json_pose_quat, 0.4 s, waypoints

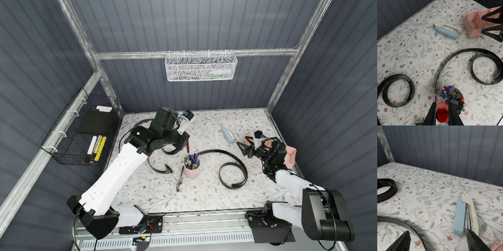R 343 -234 172, 83 52 -20, 52 -85 -5, 65. L 274 72 332, 51 -52 -69, -73 -69 -2, 14. Camera -121 69 871, 64 -1 -76, -4 -100 -2
{"right": {"position": [0.343, -0.234, 0.172], "rotation": [0.192, -0.750, -0.195, -0.602], "gripper": 0.065}, "left": {"position": [0.274, 0.072, 0.332], "rotation": [0.149, 0.843, -0.366, 0.365], "gripper": 0.014}}

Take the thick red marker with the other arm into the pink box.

{"right": {"position": [0.334, -0.169, 0.211], "rotation": [0.316, -0.645, -0.359, -0.596], "gripper": 0.052}, "left": {"position": [0.331, -0.051, 0.302], "rotation": [0.230, 0.752, -0.529, 0.317], "gripper": 0.007}}
